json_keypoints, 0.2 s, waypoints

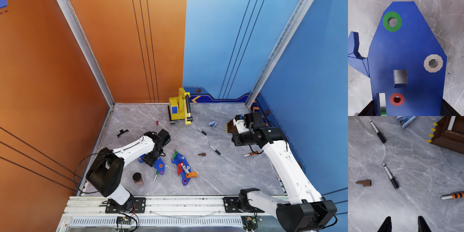R 267 -274 219, 47 6 -88, 14 -99 0, 30. L 229 183 62, 9 17 -98, 86 -51 -1, 71. Camera -128 55 874, 65 0 -76, 0 -100 0
{"right": {"points": [211.0, -281.4, 324.4, 263.6, -249.0, 218.5, 270.4, -298.7, 218.6]}, "left": {"points": [218.1, 161.7, 179.6, 268.3, 159.7, 61.6, 190.1, 205.5, 62.4]}}

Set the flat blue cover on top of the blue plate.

{"right": {"points": [210.9, -281.4, 324.4, 263.5, -248.7, 218.5, 270.4, -299.0, 218.6]}, "left": {"points": [197.0, 105.0, 198.4, 230.5, 103.3, 80.6, 197.3, 139.8, 81.0]}}
